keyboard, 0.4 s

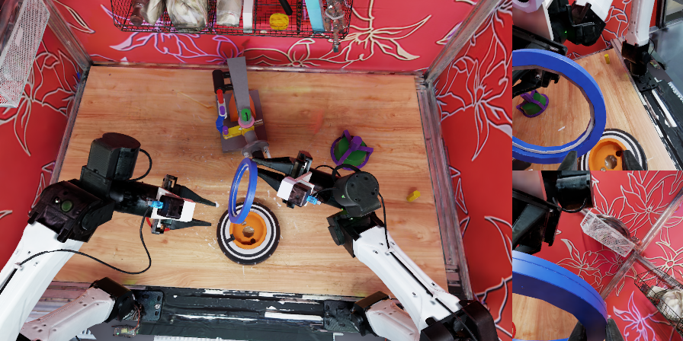R -1 559 239, -95 -18 26, 32 -57 76, 15. L -95 581 152, 92 39 -11, -21 24 -95, 31. Camera 890, -1 93 38, 100 1 0

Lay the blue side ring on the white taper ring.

R> x15 L> d23 f6 s5 k2 q2
